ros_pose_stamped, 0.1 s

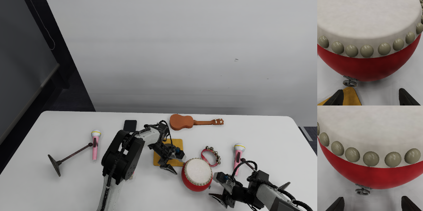R 182 -203 41, 37 70 -62, 88 -48 -2, 70. L 274 -45 44, -42 -70 -57, -86 50 2, 71. Camera -50 38 840, 67 2 -74, 3 -100 0
right_pose: {position: {x: 0.1819, y: -0.2026, z: 0.0412}, orientation: {x: -0.775, y: -0.455, z: -0.372, w: 0.231}}
right_gripper: {position: 0.0701}
left_pose: {position: {x: 0.2740, y: -0.0453, z: 0.0437}, orientation: {x: 0.447, y: -0.766, z: 0.222, w: 0.405}}
left_gripper: {position: 0.0706}

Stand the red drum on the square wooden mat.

right_pose: {position: {x: 0.1924, y: -0.1953, z: 0.0363}, orientation: {x: -0.769, y: -0.444, z: -0.396, w: 0.234}}
right_gripper: {position: 0.0697}
left_pose: {position: {x: 0.2742, y: -0.0568, z: 0.0385}, orientation: {x: 0.442, y: -0.770, z: 0.233, w: 0.397}}
left_gripper: {position: 0.0701}
